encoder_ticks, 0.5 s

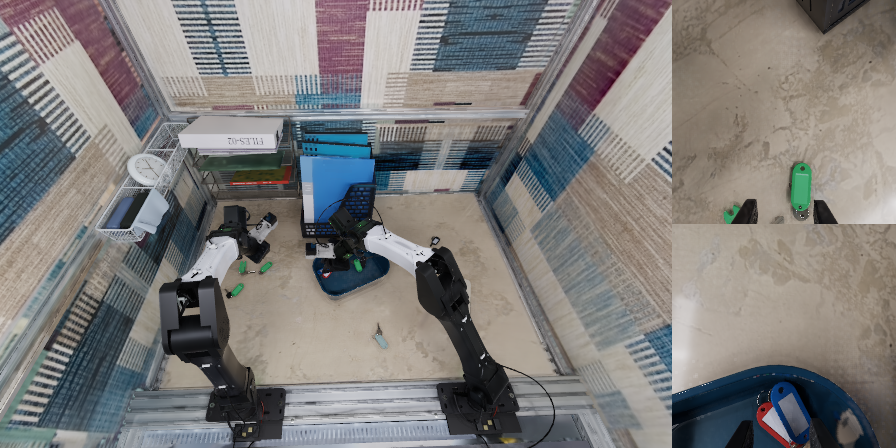R joints 39 137 117 -47 -27 -52, 382 97 62, -2 57 -82, 99 10 4, 35. L joints 4 100 73 -33 13 40, 429 300 110, 49 -19 -85, -58 -80 -15, 35. Camera -96 68 892, 62 -1 -78, -3 -100 -1
2487,3605,3376,1517,1738,1454,35,2098,3183,2874,1667,2195,2499,35

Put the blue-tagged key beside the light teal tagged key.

2481,3661,3385,1549,1724,1469,34,2098,3183,2874,1667,2195,2499,35
